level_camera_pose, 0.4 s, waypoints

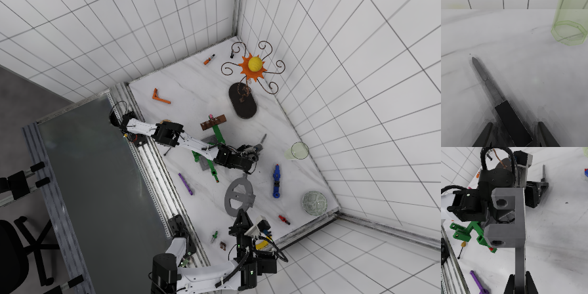R 86 776 -130, 2 49 87, 76 56 -33, 9. L 180 956 146, 76 54 36, 44 -2 -90, 41. Camera 976, 0 98 17, 100 0 0
R522694218502549587576556467009 L545739286576554536544498410041

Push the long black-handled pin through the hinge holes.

R522694218502549587576556467000 L546740287576554536543500410040
